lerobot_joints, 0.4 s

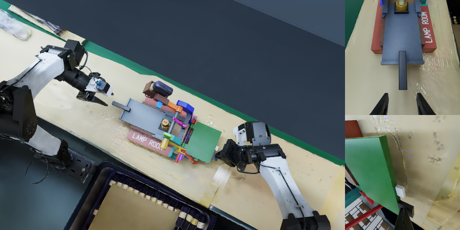R joints 33 108 70 -42 -35 36, 256 -105 59, -19 56 -81, -7 -83 -56, 0. L joints 14 94 58 -65 44 106, 256 331 94, 3 -70 -71, -100 -5 0, 42. Camera 64 -26 1053, 24 12 -96, 45 -89 0
{"right_j1.pos": 32.7, "right_j2.pos": 107.7, "right_j3.pos": 69.8, "right_j4.pos": -42.4, "right_j5.pos": -34.6, "right_j6.pos": 36.4, "right_grip.pos": 0, "left_j1.pos": 14.4, "left_j2.pos": 94.2, "left_j3.pos": 58.2, "left_j4.pos": -65.5, "left_j5.pos": 43.9, "left_j6.pos": 106.1, "left_grip.pos": 44}

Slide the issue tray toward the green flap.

{"right_j1.pos": 32.7, "right_j2.pos": 107.7, "right_j3.pos": 69.8, "right_j4.pos": -42.4, "right_j5.pos": -34.6, "right_j6.pos": 36.4, "right_grip.pos": 0, "left_j1.pos": 10.4, "left_j2.pos": 93.9, "left_j3.pos": 53.0, "left_j4.pos": -56.4, "left_j5.pos": 44.9, "left_j6.pos": 99.6, "left_grip.pos": 45}
